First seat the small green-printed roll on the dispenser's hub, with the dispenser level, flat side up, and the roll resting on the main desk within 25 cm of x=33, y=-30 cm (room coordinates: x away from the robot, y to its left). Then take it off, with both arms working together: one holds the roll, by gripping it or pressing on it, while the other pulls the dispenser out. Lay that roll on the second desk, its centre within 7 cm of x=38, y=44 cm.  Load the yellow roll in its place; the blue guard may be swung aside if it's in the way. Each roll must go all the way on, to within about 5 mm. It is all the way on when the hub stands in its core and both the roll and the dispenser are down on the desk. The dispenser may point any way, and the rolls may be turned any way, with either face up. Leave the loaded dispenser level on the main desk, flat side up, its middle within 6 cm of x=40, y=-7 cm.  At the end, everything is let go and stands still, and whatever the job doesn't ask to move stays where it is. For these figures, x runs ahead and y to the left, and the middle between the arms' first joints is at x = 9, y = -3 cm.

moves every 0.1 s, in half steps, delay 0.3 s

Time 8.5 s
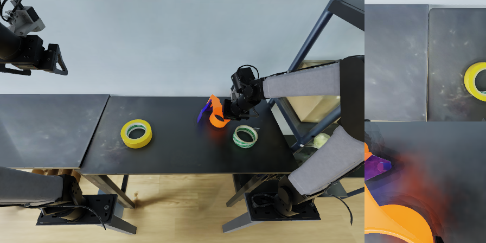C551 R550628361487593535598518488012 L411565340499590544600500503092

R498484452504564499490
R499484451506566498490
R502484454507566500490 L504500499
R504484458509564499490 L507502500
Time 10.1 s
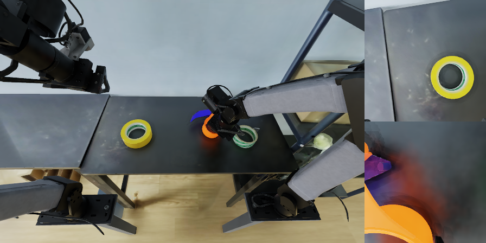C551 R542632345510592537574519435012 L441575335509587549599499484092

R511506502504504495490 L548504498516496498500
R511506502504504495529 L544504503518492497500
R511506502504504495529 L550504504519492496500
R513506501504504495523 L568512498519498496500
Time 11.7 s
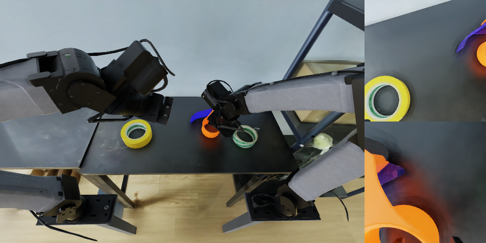C551 R541625347510591540573521434040 L483588328521575562595500468092

R499432496486500491500 L554520496515500497500
R502448489478500486500 L553518499515498494500
R501452484470500482500 L555518497517498493500
R488434497468500483500 L572526490517502493500
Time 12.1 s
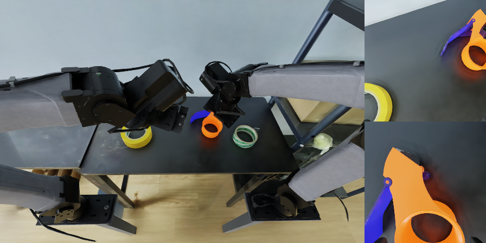C551 R538611352510591541572522434069 L493592326525572565593500464092

R493444490475500489500 L553522494514500495500
R502460476473498490500 L554520496515500494500
R510472466472498488500 L558518495516500491500
R501468474472498488500 L573526489517502493500
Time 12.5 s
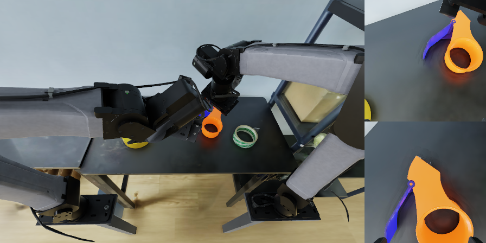C551 R534603357515593534572513432069 L503596324529568567592500460092

R501472477477498492500 L554522493514500495500
R507480473481498494500 L555516495514500492500
R513490466484498495500 L563508494516500488500
R509490471485498496500 L576514489519504489500
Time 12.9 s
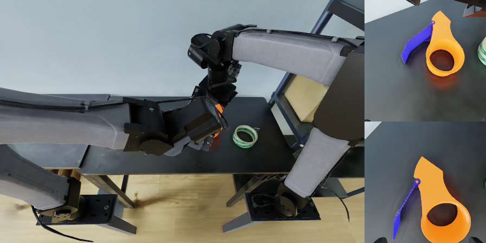C551 R533599357518594528573506432069 L513602321533565568590501456092

R505490476488498497500 L561508493516502491500
R504490478489498498500 L565500495516502488500
R504492478490498500500 L574494493517504485500
R504492478490498500500 L591500489519506486500
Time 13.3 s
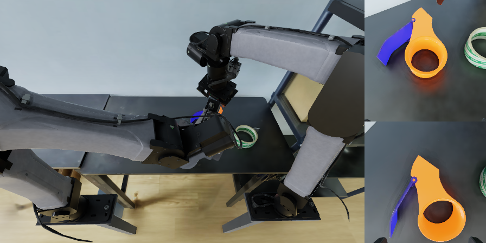C551 R534599356520595525573502432069 L521608318537562569588501453092

R504492478490498500500 L570496491517506490500
R504492478490498500500 L564494493516504491500
R504492478490498500500 L559488497516502488500
R505492479490498500500 L564490493516504488500
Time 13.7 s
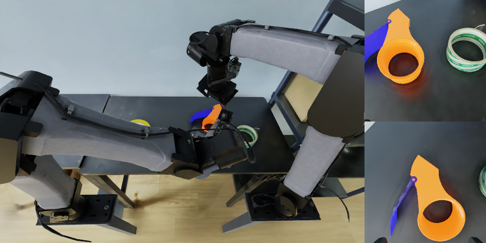C551 R534599356520595525573502432069 L532613316542558570586500449092

R504490482492498499500 L556496492514504492500
R503490488 L547494493513502493500
R501490492 L534484500513500493500
R501492492 L530484501513500493500
